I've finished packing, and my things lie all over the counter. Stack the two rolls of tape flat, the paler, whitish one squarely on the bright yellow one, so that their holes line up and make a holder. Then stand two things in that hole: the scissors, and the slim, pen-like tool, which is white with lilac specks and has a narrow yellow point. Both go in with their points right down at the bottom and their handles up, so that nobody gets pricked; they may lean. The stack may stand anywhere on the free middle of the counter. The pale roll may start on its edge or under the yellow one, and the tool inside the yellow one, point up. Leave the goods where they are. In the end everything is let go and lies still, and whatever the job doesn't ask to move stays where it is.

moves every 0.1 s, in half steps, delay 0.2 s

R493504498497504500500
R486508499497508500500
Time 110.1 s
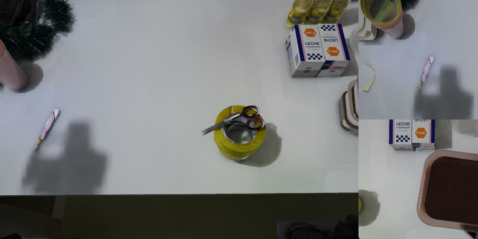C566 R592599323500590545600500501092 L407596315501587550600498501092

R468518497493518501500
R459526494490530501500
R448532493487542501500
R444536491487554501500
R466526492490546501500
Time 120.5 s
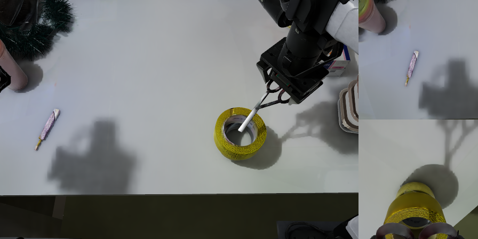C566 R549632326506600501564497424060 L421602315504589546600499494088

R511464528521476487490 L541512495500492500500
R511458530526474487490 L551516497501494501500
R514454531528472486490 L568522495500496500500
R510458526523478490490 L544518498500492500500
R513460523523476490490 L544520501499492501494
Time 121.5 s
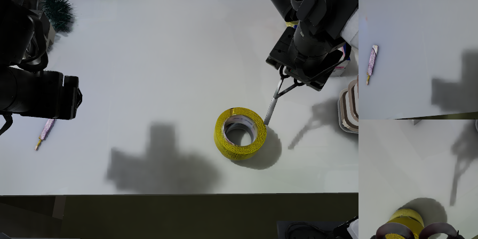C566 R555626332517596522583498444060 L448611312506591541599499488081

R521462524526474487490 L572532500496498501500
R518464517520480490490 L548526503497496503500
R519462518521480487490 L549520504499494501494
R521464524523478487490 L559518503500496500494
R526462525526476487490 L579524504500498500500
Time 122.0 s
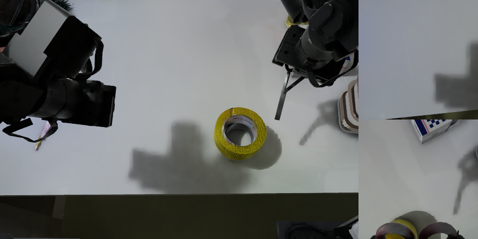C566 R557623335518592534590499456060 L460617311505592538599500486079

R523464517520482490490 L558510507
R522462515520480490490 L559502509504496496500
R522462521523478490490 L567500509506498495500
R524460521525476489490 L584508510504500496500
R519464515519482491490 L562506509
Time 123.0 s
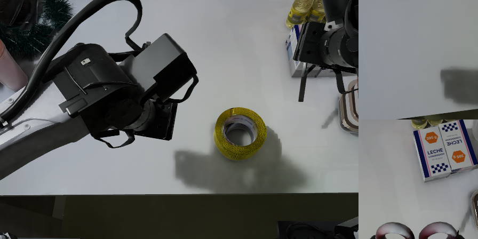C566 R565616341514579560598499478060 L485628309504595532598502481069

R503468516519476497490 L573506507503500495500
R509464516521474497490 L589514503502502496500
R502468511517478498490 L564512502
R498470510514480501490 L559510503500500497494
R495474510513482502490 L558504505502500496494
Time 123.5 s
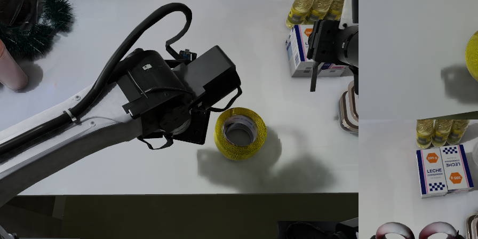C566 R568614344509573568599498488060 L498632309505595530598502479069

R497474508513484502490 L562506501
R495472507513486502490 L554512497499500499500
R494470508513488502490 L543508499
R494472508510490502490 L535502501
R493476507510494502490 L533500500500500497500
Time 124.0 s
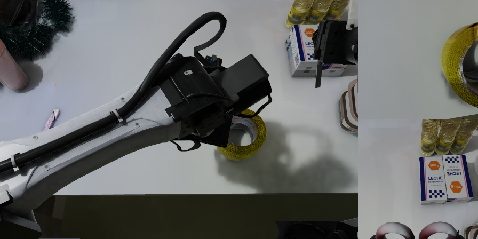C566 R570612344504569572600498496060 L509637309505595530597502477063

R493476507508494503490 L531500499
R494476505508496503490 L530502497
R494474505508496503490 L527502497499500499500
R494476505507498502490 L527502497
R497480505506498500490 L526502499
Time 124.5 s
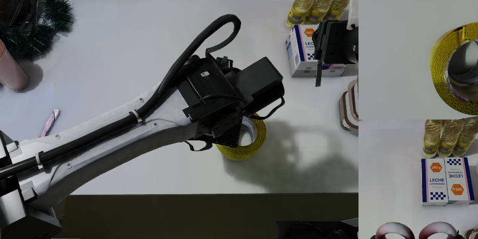C566 R569612345502568573600498499060 L514638309506595529597501477063

R498482504 L521500497
R498482504 L516498497
R498486504 L513496496
R500492503 L511496498
L510498496
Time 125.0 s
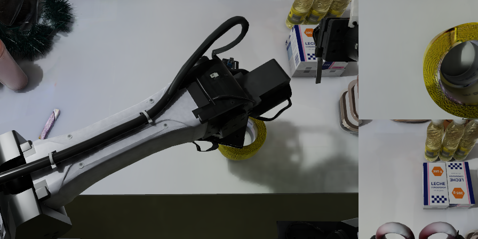C566 R569610345501567574600498500060 L516639309506596529597502477063

L509498498
L506500497
hold
hold
hold
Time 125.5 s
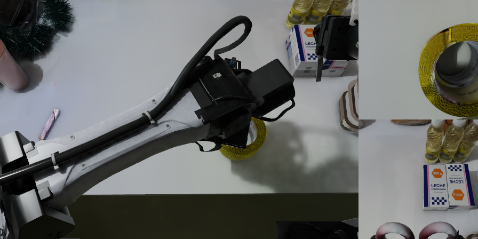C566 R569609345501566575600498500060 L517638309506595529597501477063

hold
L504518507
L509536513
L510554520
L506566522
L496556514495502507500
L492550512495502507500
L493546517
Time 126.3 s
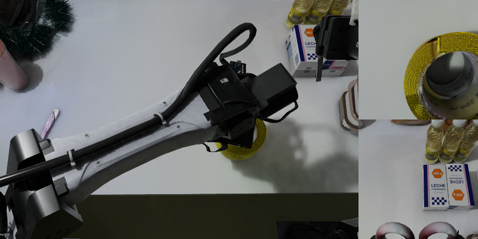C566 R569609345501566575600498500060 L521644311508595530597499477063

L491540516
L486544518498500507500
L486540518497500505500
L488538519497500505500
L485534516498500507500
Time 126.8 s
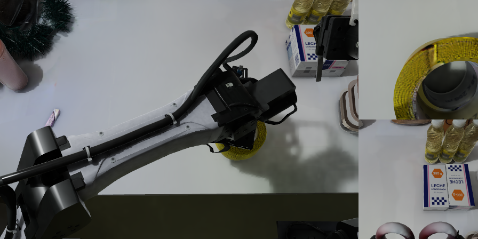C566 R569609345501566575600498500060 L523649312509595529597498476063

L486532515
L489528515
L488530516
L488534516
L485532516
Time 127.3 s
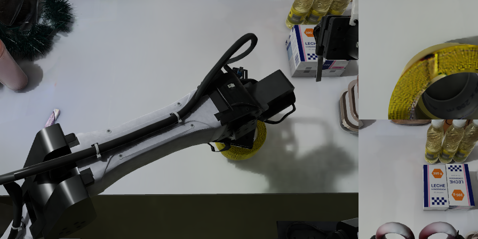C566 R569609345501566575600498500060 L524652314508595529597499477063

L484528515
L482522513
L484520512
L482518510
L482518510
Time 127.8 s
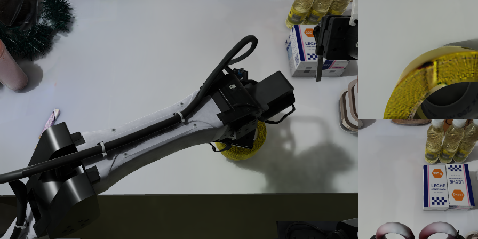C566 R569609345501566575600498500060 L524654314508595529597499476063

L484516509
L491508505
L497504503
hold
hold
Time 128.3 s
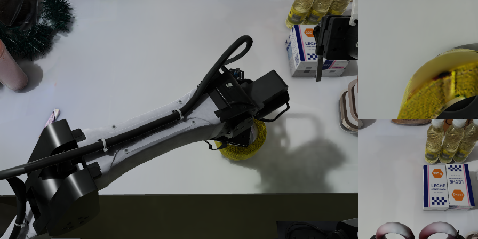C566 R569609345501566575600498500060 L522656316506596528597501476063

L499502501500500500460
L499500501500500500460
L500500500500500500460
L500500497500500500475
L500500497500500500478
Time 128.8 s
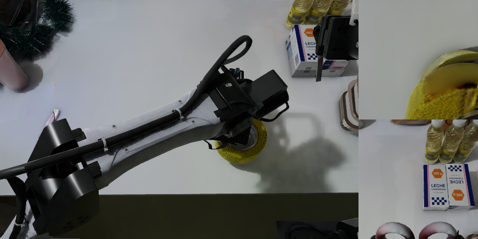C566 R569609345501566575600498500060 L522657316506596528597501476023

L500500497500500500478
L500500497500500500478
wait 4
L496480501
L493460504
L473436524
L458414546
L449414569505500490490
L448414576508500485490
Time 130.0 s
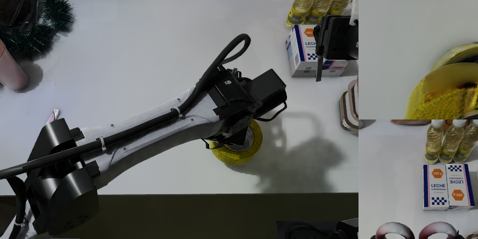C566 R569609345501566575600498500060 L518656316502597525597505476023

L454412568509504484490
L452420557509506484490
L452434554509506484490
L452446554508506485490
L452458554508506488490
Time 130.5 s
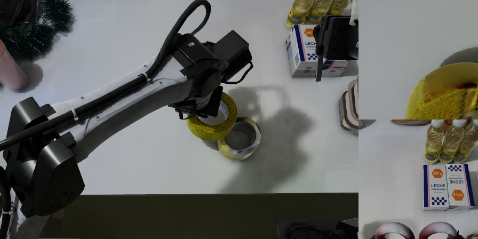C566 R569609345501566575600498500060 L505653329500597525597506478022

L452468554508506488490
L456470550509506486490
L462478545509506486490
L472480538509506486490
L483478532509506486490
